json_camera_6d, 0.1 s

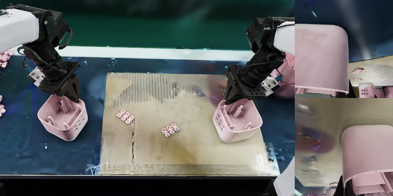R 223 8 787, -35 61 71, 25 80 -55, 3. L -192 2 768, 32 68 66, 45 -72 53, 3. Camera 733, 5 -53 -84
{"right": {"position": [0.223, 0.008, 0.787], "rotation": [0.902, 0.016, 0.430, 0.249, 0.795, -0.552], "gripper": 0.003}, "left": {"position": [-0.192, 0.002, 0.768], "rotation": [-0.837, -0.123, 0.533, 0.445, -0.719, 0.533], "gripper": 0.003}}

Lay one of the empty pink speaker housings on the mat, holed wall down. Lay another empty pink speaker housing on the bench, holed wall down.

{"right": {"position": [0.223, 0.005, 0.785], "rotation": [0.903, 0.005, 0.430, 0.254, 0.801, -0.542], "gripper": 0.000}, "left": {"position": [-0.192, -0.001, 0.767], "rotation": [-0.832, -0.144, 0.536, 0.457, -0.725, 0.515], "gripper": 0.000}}
